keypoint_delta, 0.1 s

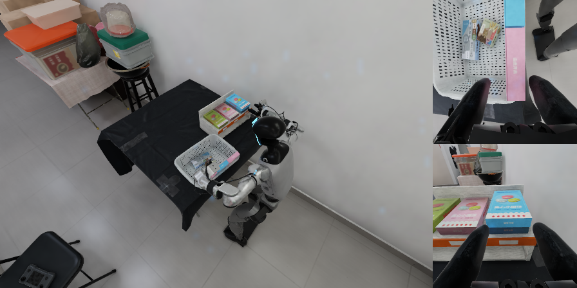R 252 995 1120, -69 15 71, 72 0 69, 56. L -53 1007 576, 10 88 47, 64 31 -71, 53. Camera 1172, 0 78 62, 100 0 0

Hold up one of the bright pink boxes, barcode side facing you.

R500500500497500497503500503 L504524511491497507502502491
